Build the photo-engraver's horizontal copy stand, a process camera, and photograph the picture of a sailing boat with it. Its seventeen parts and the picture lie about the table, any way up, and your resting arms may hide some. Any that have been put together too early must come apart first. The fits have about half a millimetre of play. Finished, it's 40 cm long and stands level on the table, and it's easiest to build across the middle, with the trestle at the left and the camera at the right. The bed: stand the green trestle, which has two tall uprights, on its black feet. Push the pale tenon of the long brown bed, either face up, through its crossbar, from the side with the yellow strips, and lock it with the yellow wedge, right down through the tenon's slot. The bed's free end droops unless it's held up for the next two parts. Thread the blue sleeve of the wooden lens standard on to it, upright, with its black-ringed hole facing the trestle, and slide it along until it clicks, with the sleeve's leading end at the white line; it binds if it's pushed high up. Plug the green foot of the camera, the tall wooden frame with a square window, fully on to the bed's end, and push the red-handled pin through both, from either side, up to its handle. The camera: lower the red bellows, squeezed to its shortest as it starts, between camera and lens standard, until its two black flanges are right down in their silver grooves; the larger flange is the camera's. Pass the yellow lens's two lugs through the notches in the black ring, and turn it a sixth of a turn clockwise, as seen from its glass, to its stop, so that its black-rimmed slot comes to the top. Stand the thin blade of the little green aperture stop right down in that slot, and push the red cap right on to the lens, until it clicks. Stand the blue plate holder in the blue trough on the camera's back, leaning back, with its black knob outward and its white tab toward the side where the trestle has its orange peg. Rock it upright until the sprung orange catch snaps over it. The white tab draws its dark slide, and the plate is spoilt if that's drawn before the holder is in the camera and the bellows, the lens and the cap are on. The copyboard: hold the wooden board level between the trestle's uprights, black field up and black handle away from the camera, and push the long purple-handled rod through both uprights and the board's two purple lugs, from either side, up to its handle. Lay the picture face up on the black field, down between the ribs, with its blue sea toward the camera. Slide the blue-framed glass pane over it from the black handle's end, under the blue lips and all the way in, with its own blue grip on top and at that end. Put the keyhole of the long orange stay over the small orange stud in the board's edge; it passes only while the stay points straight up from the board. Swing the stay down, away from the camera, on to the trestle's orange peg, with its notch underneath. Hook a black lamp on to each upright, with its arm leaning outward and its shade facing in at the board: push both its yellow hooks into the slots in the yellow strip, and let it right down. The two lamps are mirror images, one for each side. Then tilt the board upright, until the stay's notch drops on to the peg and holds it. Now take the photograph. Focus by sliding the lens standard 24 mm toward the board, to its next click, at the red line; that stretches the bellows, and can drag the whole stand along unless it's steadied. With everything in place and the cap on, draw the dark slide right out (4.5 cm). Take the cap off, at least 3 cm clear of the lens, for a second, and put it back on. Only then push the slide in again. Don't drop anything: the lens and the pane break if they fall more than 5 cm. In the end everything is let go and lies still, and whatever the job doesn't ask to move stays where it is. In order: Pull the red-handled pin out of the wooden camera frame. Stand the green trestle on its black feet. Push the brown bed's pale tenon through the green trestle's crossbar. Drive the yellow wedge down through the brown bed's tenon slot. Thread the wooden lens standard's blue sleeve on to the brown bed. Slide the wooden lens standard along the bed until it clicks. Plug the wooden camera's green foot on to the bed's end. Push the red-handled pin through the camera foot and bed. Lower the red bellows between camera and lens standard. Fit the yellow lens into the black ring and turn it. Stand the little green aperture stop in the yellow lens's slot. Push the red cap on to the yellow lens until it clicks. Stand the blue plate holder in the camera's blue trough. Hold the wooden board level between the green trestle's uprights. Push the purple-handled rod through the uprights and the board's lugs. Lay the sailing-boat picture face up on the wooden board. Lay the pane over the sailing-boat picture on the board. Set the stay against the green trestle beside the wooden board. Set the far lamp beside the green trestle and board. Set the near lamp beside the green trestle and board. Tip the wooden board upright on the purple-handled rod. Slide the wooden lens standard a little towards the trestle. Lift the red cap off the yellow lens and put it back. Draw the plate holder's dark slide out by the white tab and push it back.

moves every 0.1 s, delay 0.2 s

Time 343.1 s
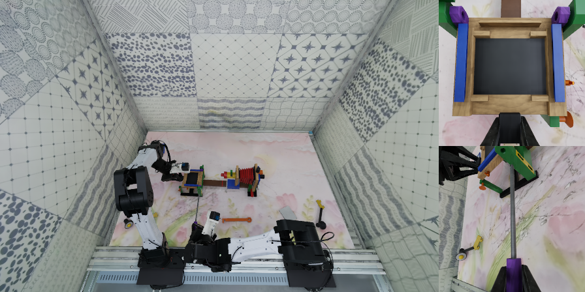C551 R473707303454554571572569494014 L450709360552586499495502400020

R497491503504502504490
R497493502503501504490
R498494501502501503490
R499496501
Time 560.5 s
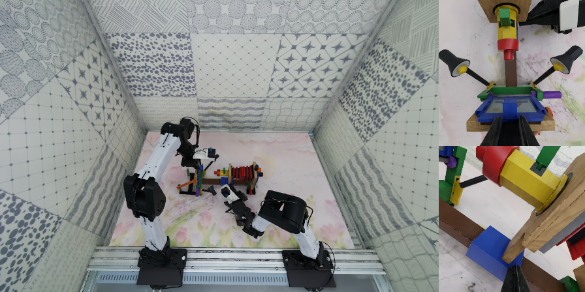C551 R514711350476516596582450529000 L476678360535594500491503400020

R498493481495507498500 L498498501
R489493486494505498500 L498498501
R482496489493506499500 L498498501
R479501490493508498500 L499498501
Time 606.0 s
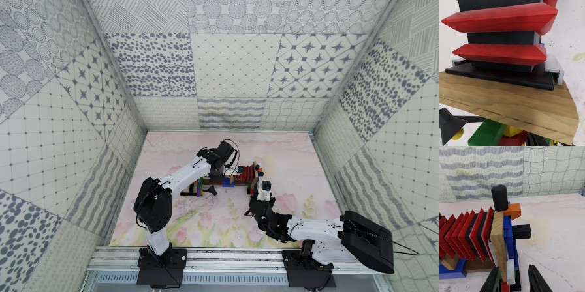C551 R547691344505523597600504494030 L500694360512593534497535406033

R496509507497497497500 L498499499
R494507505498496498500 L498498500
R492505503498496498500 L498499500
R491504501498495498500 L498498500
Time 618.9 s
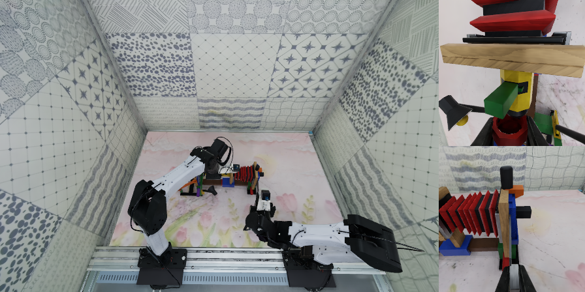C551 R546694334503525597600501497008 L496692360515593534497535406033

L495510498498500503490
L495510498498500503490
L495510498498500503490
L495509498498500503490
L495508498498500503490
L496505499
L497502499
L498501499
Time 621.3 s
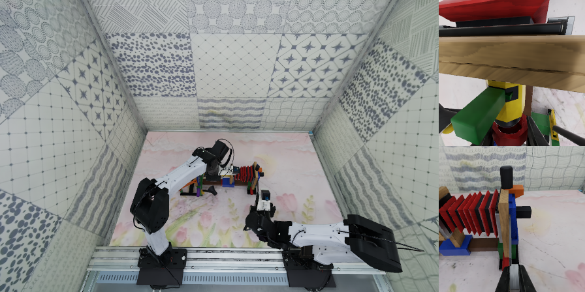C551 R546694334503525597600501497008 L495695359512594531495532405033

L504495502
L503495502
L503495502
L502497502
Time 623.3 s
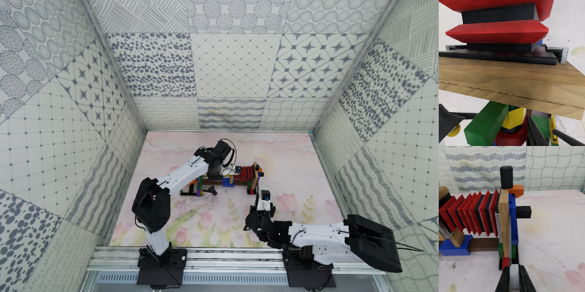C551 R546694334503525597600501497008 L498694359513594532496533406033

hold
hold
hold
hold
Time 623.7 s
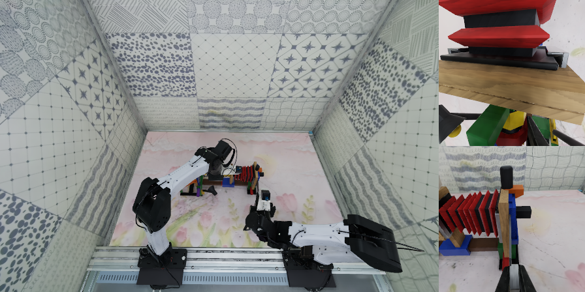C551 R546694334503525597600501497008 L498694359512594532496533406033

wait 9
L502500500
L503500500
L504500500
L505500500
L504500500
L503500500
L502500500
L501500500
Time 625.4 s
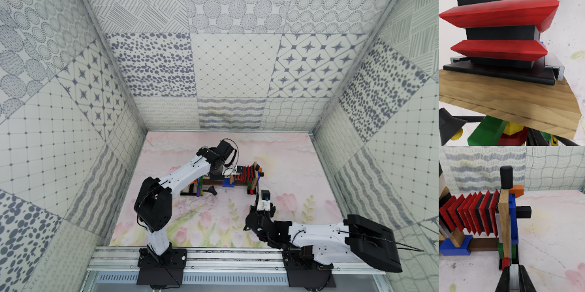C551 R546694334503525597600501497008 L500694359513594532496533406033

hold
hold
hold
hold
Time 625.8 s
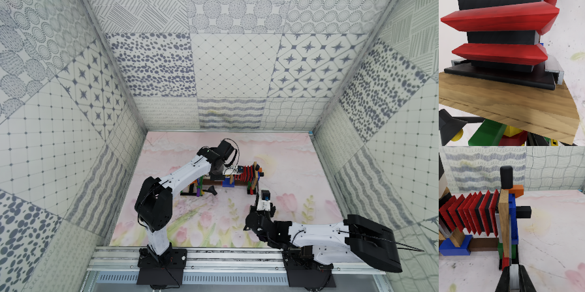C551 R546694334503525597600501497008 L500694360512594532496533406033

R498499502
R496498505501499501493
R496497510
R495497514
R495497518500497502493
R495497520500497502493
R495497514500497502493
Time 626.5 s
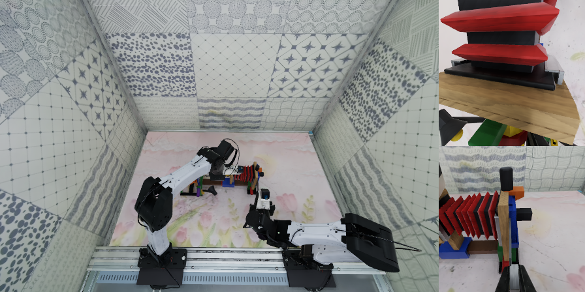C551 R546694337504525597600500496008 L500694360512594532496533406033

R494497513
R495498513
R495498514
R495498511
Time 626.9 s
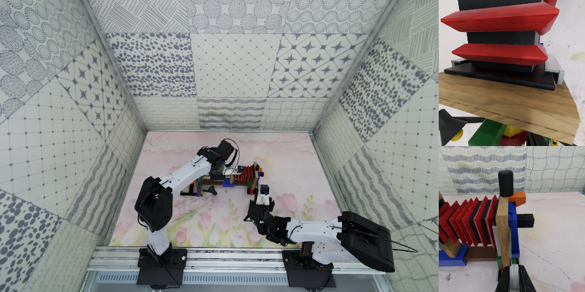C551 R546694341504525597600501496008 L500694360512594532496533406033

R495498509500498501493
R496499510
R496499511
R497499510499499500493
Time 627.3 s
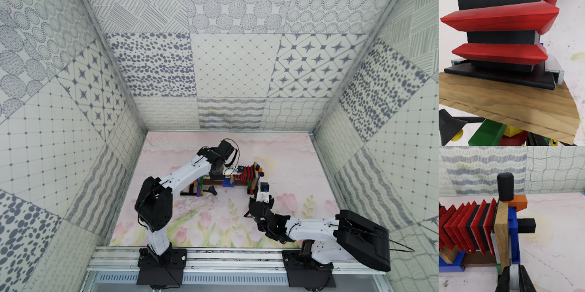C551 R546694343504524597600501496008 L500694360512594532496533406033

R498500509
R498500507
R498500506
R498500505
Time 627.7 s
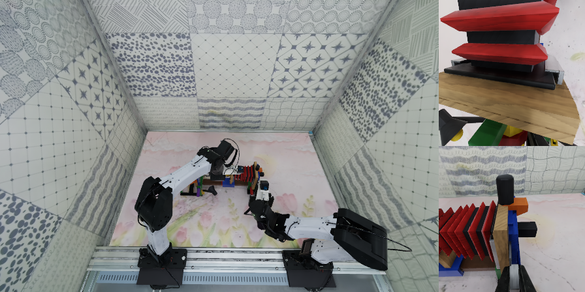C551 R546694345504524597600501496008 L500694359512594532496533406033

R498500505
R498500504
R498500504
R498500503
R498500502
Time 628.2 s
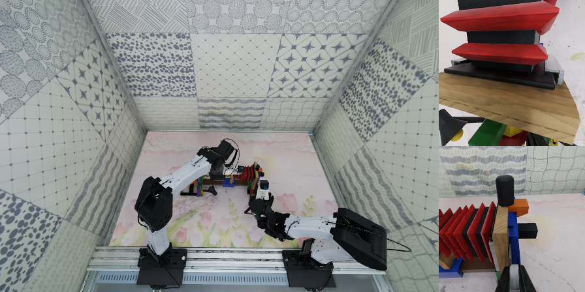C551 R546694346504525597600501496008 L500694359512594532496533406033

R498500501
R498500501
R498500501
hold
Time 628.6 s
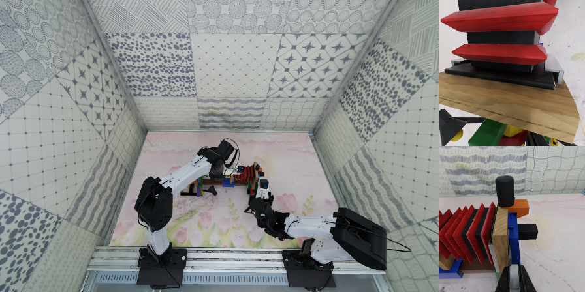C551 R546694346504525597600500496008 L500694360512594532496533406033

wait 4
R499500500500500501520 L500500499500500500516
R499500500500500501520 L500500499500500500516
R498500500500500501516 L499500499500500500514
R495496498 L496501499
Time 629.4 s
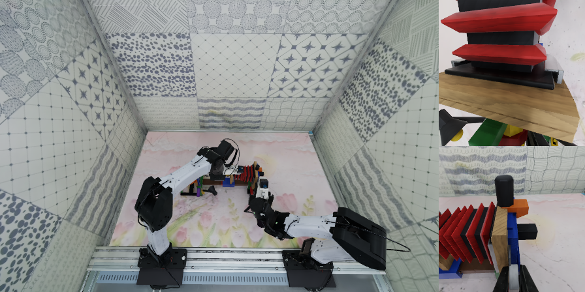C551 R547695347505526596600499495026 L501694360514594532496533406047

R495495498501499503500 L494501500
R496495499 L494501500
R502497491500501500500 L490496495498499503500
R507499482499503498500 L487491490496499505500
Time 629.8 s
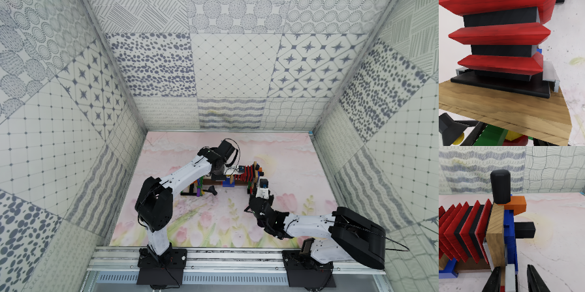C551 R547695347505526596600499495027 L502694359515594532496533406047

R510496472499504497500 L487477484496499505500
R513494467500505496500 L487463481498498504500
R514495474500506496500 L489465484499498503500
R513490480501506496500 L489461479
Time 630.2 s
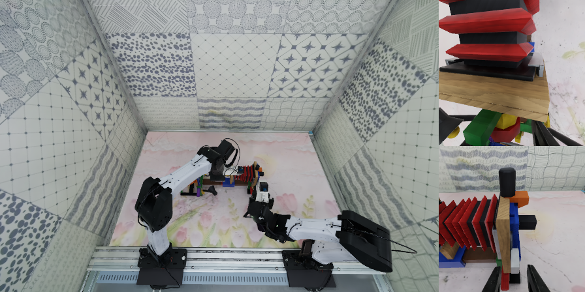C551 R546694339503528596600499497027 L500691357511595528495529404047

R512487484501506496500 L489459478
R509483484501504497500 L489458478502499501500
R510486488502504497500 L490465482
R510484489502503497500 L490465482502499500500
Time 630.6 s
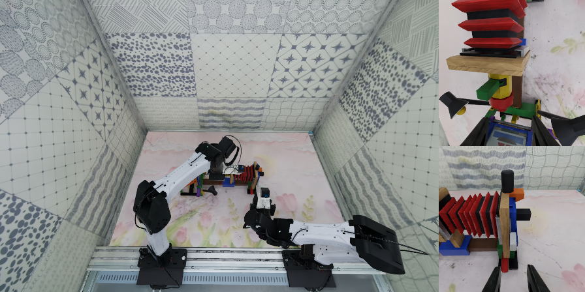C551 R545690333504529596600499496027 L499682352510596527495528404047

R509481487503502498500 L491463482503499499500
R505478489504501500500 L493464484504500498500
R503478491504501501500 L494466486505500498500
R506487496504503500500 L494475491504500498500
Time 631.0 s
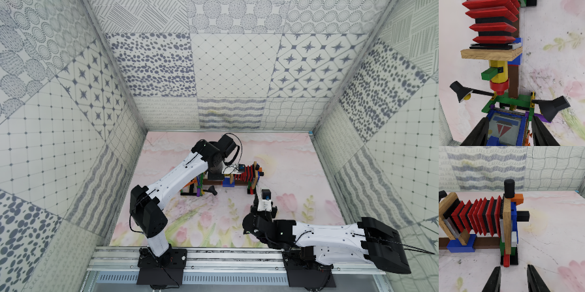C551 R544685330502528596600500498027 L498674348511595529495529405047

R507492498503503499500 L494484495
R508495500503503498500 L494489497
R507495500503502498500 L494490497
R506494500503502498500 L494490498
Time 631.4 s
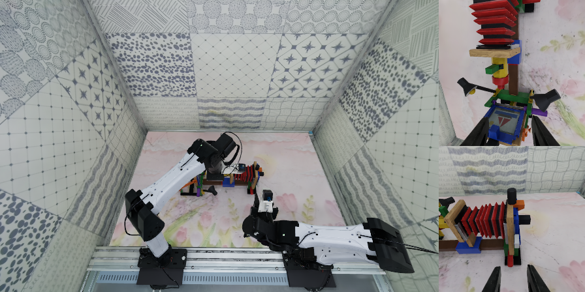C551 R544683329502528596600501497027 L498670346513595530495531405047

R506494500503502498500 L495490498
R505496500503502498500 L495491498
R503497500 L497493499
R502498500 L499496500
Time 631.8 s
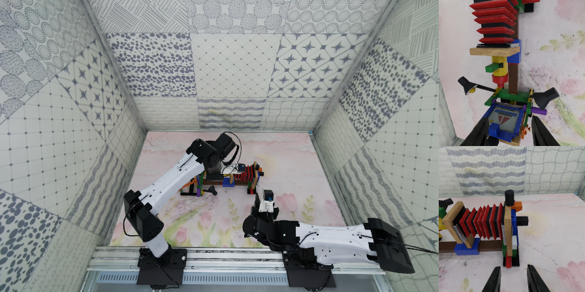C551 R545682329504526596600501496027 L497669346513594531496532405047

hold
hold
hold
hold
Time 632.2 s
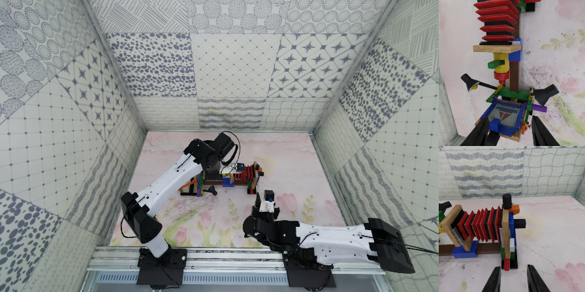C551 R546681329505524597600501495027 L497667345513594532496533406047

hold
hold
hold
hold
hold
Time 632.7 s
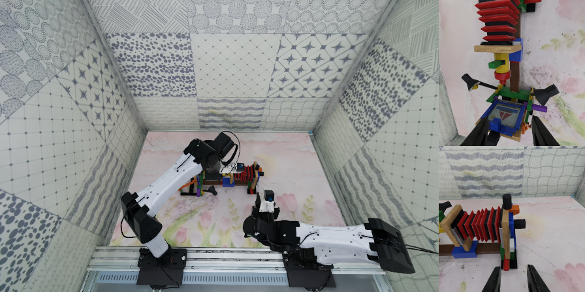C551 R546681329505524597600500495027 L497667345513594532496533406047

hold
hold
hold
hold
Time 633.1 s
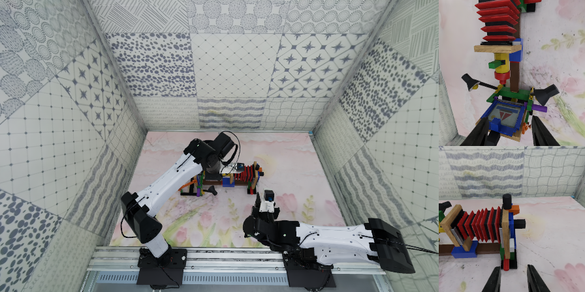C551 R546681329505524597600500495027 L497667345513594532496533406047

hold
hold
hold
hold
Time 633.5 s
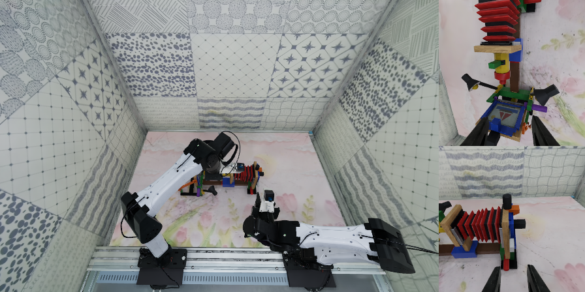C551 R546681329505524597600500495027 L497667345513594532496533406047

hold
hold
hold
hold
